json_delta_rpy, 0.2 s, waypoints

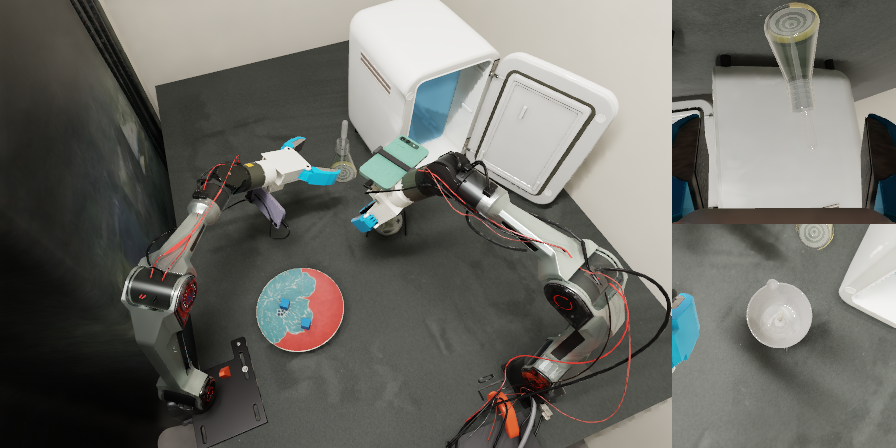R 336 -21 185, 26 37 -89, 76 -65 -5, 18. L 526 77 184, 61 -61 -50, 75 65 12, 119. Camera -173 50 962, 54 -1 -84, -4 -100 -2

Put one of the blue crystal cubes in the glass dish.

{"right": {"position": {"x": 65.7, "y": -46.9, "z": 19.2}, "rotation": {"roll": 0.1, "pitch": -2.3, "yaw": -11.5}, "grip": 0.08}, "left": {"position": {"x": 0.1, "y": -0.1, "z": 0.2}}}
